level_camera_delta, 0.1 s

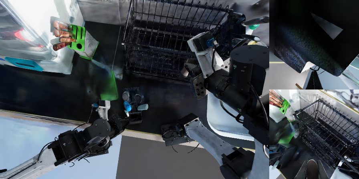R 155 429 196, -35 63 70, 85 -11 52, 18. L -22 695 73, 71 58 39, 51 -81 29, 0. Camera 837, 1 96 28, 100 -1 0

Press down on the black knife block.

R482492492499492503482 L507516505501502499500
